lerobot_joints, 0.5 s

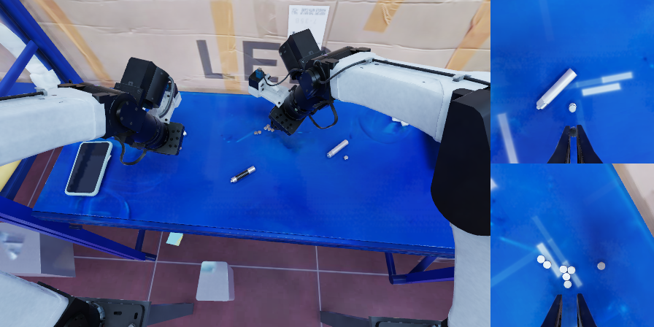R joints 28 130 101 -40 -11 -27, 445 -34 37, 23 34 -91, 84 -55 0, 16. L joints -16 101 62 -31 -3 -7, 369 211 48, 34 -5 -94, -16 -99 -1, 8. Camera 60 4 556, 46 6 -89, 6 -100 -4
{"right_j1.pos": 28.2, "right_j2.pos": 130.1, "right_j3.pos": 101.1, "right_j4.pos": -39.5, "right_j5.pos": -11.1, "right_j6.pos": -26.8, "right_grip.pos": 17, "left_j1.pos": -16.3, "left_j2.pos": 100.9, "left_j3.pos": 62.1, "left_j4.pos": -31.4, "left_j5.pos": -2.6, "left_j6.pos": -6.5, "left_grip.pos": 9}

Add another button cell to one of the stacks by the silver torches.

{"right_j1.pos": 28.2, "right_j2.pos": 130.8, "right_j3.pos": 102.6, "right_j4.pos": -41.0, "right_j5.pos": -12.5, "right_j6.pos": -29.7, "right_grip.pos": 18, "left_j1.pos": -15.5, "left_j2.pos": 101.0, "left_j3.pos": 58.8, "left_j4.pos": -23.6, "left_j5.pos": -1.5, "left_j6.pos": -4.1, "left_grip.pos": 6}
